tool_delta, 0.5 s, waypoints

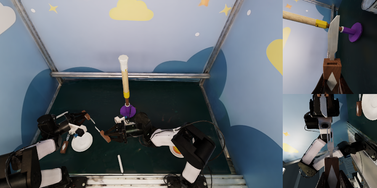R -149 679 303, -98 3 -20, 8 96 -27, 23. L -298 716 434, 72 13 68, 7 96 -26, 24. Camera 885, 2 77 64, 100 -2 0

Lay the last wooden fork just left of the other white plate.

R497494500502499498490 L501499500500500501490
